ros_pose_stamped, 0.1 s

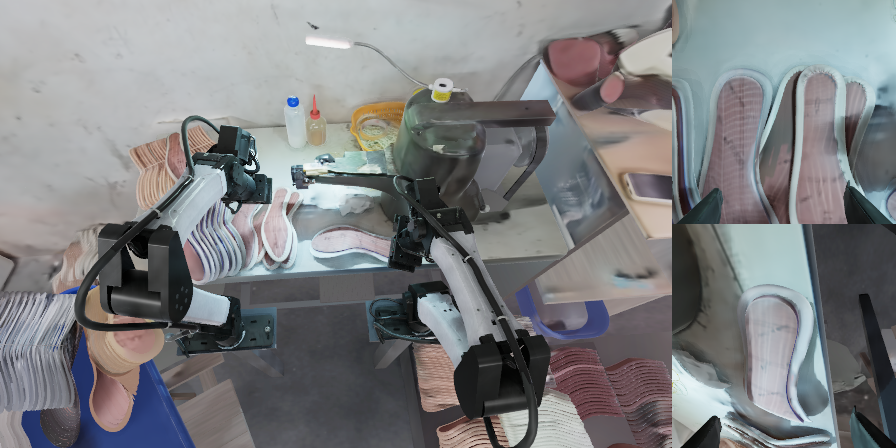R 156 -178 100, 29 20 -94, -94 25 -23, 75. L 311 157 125, 39 -8 -92, -11 -99 4, 69. Camera -187 -16 838, 49 -3 -87, -7 -100 0
right_pose: {position: {x: 0.1564, y: -0.1777, z: 0.1001}, orientation: {x: -0.613, y: 0.770, z: -0.011, w: 0.178}}
right_gripper: {position: 0.0753}
left_pose: {position: {x: 0.3111, y: 0.1570, z: 0.1249}, orientation: {x: 0.978, y: -0.048, z: 0.203, w: 0.033}}
left_gripper: {position: 0.0693}

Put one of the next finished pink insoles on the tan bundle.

right_pose: {position: {x: 0.1565, y: -0.1778, z: 0.0998}, orientation: {x: -0.613, y: 0.770, z: -0.011, w: 0.178}}
right_gripper: {position: 0.0763}
left_pose: {position: {x: 0.3057, y: 0.1418, z: 0.1191}, orientation: {x: 0.976, y: -0.059, z: 0.206, w: 0.044}}
left_gripper: {position: 0.0682}
